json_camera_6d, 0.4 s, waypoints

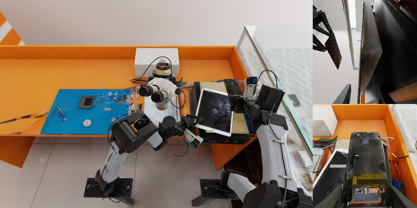R 367 -21 752, 1 -32 95, 100 1 -1, 71. L 210 83 829, 93 -29 23, -1 60 80, 39. Camera 841, -1 -57 -82
{"right": {"position": [0.367, -0.021, 0.752], "rotation": [0.007, -0.947, -0.320, 1.000, 0.010, -0.007], "gripper": 0.071}, "left": {"position": [0.210, 0.083, 0.829], "rotation": [0.365, 0.744, -0.560, -0.008, 0.604, 0.797], "gripper": 0.039}}

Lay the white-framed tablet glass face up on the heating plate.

{"right": {"position": [0.367, -0.021, 0.751], "rotation": [0.007, -0.947, -0.321, 1.000, 0.010, -0.007], "gripper": 0.060}, "left": {"position": [0.174, 0.083, 0.807], "rotation": [0.374, 0.762, -0.528, 0.003, 0.569, 0.822], "gripper": 0.070}}
